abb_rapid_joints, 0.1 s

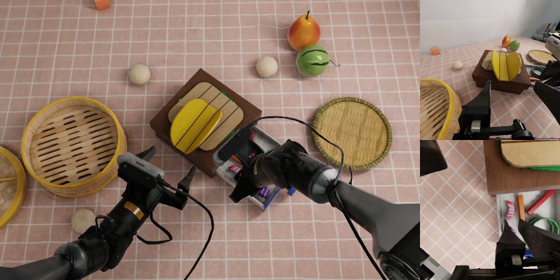R joints 38 100 -58 4 35 -10, 289 -69 58, 20 20 -96, 69 -72 -1, 24. L joints -39 88 -21 -9 -41 5, 306 85 123, 79 -49 -38, -52 -85 0, 86. Camera 16 7 941, 38 0 -93, -5 -100 -2
T_ROB_R: MoveAbsJ [37.7,100.2,-58.0,4.2,35.3,-9.6], vmax, fine, tool0;
T_ROB_R: g_MoveTo 24.4;
T_ROB_L: MoveAbsJ [-38.6,87.7,-21.4,-9.4,-41.3,5.1], vmax, fine, tool0;
T_ROB_L: g_MoveTo 85.7;

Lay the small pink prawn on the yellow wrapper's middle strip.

T_ROB_R: MoveAbsJ [37.6,98.7,-58.9,4.0,34.2,-9.0], vmax, fine, tool0;
T_ROB_R: g_MoveTo 25.0;
T_ROB_L: g_MoveTo 86.2;
